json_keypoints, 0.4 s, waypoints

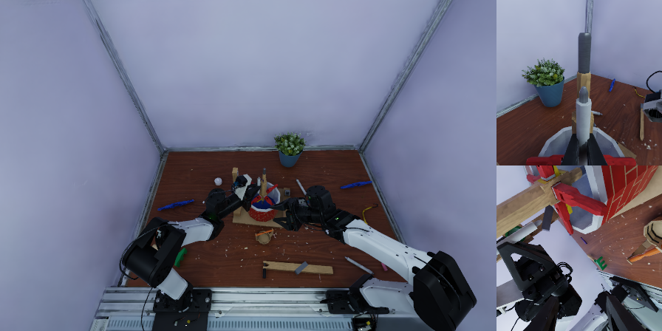R 252 -28 181, 28 83 -49, -64 -22 -73, 49. L 352 37 208, 61 -79 -3, -79 -61 1, 10. Camera -104 50 895, 64 3 -77, 1 -100 -3
{"right": {"points": [219.2, -127.4, 240.3, 274.6, -20.7, 206.7, 230.2, -35.9, 156.1]}, "left": {"points": [279.4, 131.8, 211.0, 340.6, 27.5, 207.8, 364.1, 45.6, 207.5]}}

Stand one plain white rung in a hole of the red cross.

{"right": {"points": [219.2, -127.3, 240.5, 274.9, -20.4, 207.1, 229.8, -36.0, 155.8]}, "left": {"points": [278.0, 131.5, 196.2, 344.8, 31.5, 202.9, 360.4, 44.0, 202.8]}}
